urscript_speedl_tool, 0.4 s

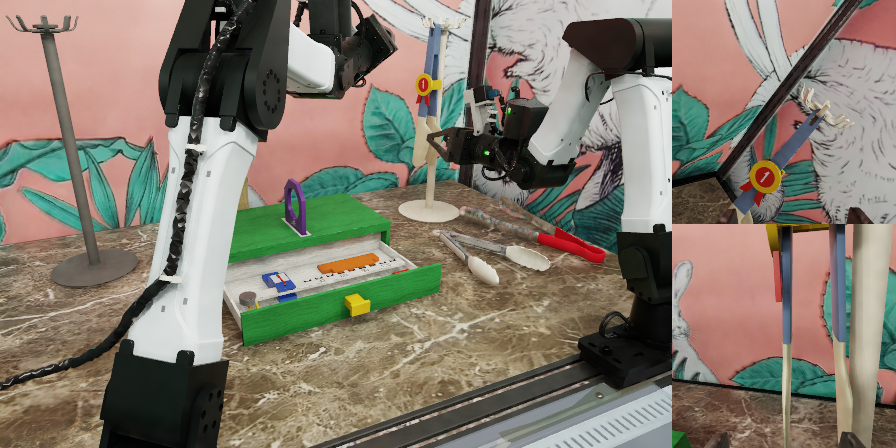R 213 220 983, -65 -4 76, 75 13 65, 52. L 70 40 902, 43 -13 89, 67 -61 -42, 54. Camera 410, 0 38 92, 100 0 0

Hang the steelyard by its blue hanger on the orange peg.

speedl(in_tool([0.000, -0.001, -0.019, 0.00, 0.01, 0.01]), a=5) # right
rq_move(113) # right
speedl(in_tool([0.000, 0.000, 0.000, 0.00, 0.00, 0.00]), a=5) # left
rq_move(111) # left
